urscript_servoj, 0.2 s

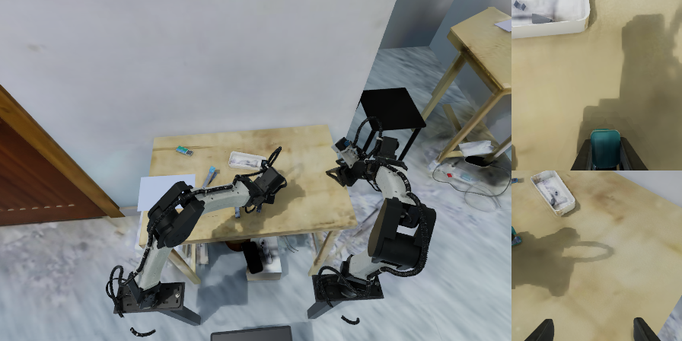R joints -19 86 57 -33 -44 -51, 357 -311 157, 55 55 -63, 70 -72 -2, 58. L joints -54 125 87 -24 -22 -35, 347 -64 39, 56 -13 -82, -24 -97 -1, 20. Camera -166 -30 959, 55 -1 -84, -5 -100 -2
servoj([-0.3381, 1.5041, 0.9980, -0.5750, -0.7716, -0.8951]) # right
rq_move(98) # right
servoj([-0.9465, 2.1832, 1.5131, -0.4239, -0.3839, -0.6087]) # left
rq_move(201) # left

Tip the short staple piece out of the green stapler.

rq_move(97) # right
servoj([-0.9446, 2.1561, 1.5328, -0.4905, -0.3754, -0.6097]) # left
rq_move(255) # left
